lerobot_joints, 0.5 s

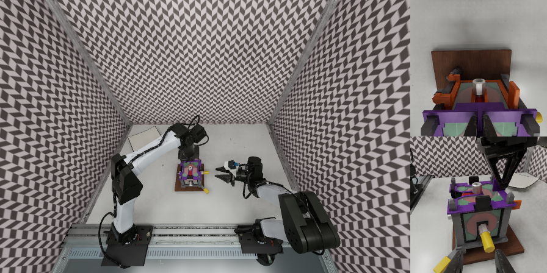R joints 7 81 21 32 -71 -27, 249 -114 148, 18 97 -14, 98 -18 -1, 30. L joints -44 119 116 -80 -7 -44, 323 28 162, 16 -1 -99, 1 -100 1, 5. Camera -45 -55 799, 63 1 -77, 0 -100 -1
{"right_j1.pos": 6.8, "right_j2.pos": 80.9, "right_j3.pos": 21.0, "right_j4.pos": 31.5, "right_j5.pos": -71.0, "right_j6.pos": -27.1, "right_grip.pos": 33, "left_j1.pos": -43.6, "left_j2.pos": 119.2, "left_j3.pos": 115.6, "left_j4.pos": -79.7, "left_j5.pos": -7.4, "left_j6.pos": -44.2, "left_grip.pos": 5}

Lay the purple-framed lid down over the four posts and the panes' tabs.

{"right_j1.pos": 6.8, "right_j2.pos": 80.9, "right_j3.pos": 21.0, "right_j4.pos": 31.5, "right_j5.pos": -71.0, "right_j6.pos": -27.1, "right_grip.pos": 33, "left_j1.pos": -43.6, "left_j2.pos": 119.3, "left_j3.pos": 115.2, "left_j4.pos": -79.2, "left_j5.pos": -7.4, "left_j6.pos": -44.1, "left_grip.pos": 19}
